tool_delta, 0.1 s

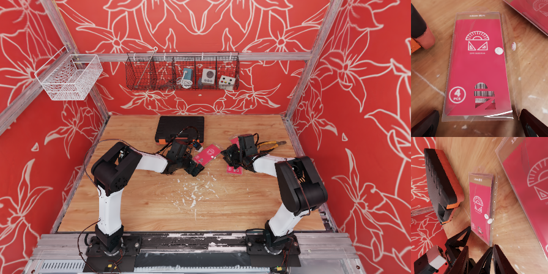R 87 766 570, -53 63 57, 43 78 -46, 30. L -52 834 573, 53 70 48, 68 -1 -73, 93. Camera 848, 0 74 67, 100 0 0

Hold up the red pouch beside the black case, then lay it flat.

R500497498501500499499 L522493492503509503500
